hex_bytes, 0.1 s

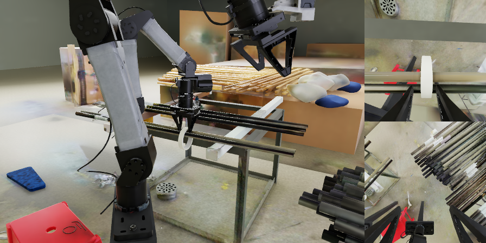R 166 51 534, 45 89 9, 19 1 -98, 95. L 11 342 1053, -2 100 -1, 88 1 -48, 45. Camera 354, 0 29 96, 100 0 0

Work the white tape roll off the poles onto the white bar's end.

8008008008008008000007FD7FD7FF80080080089D
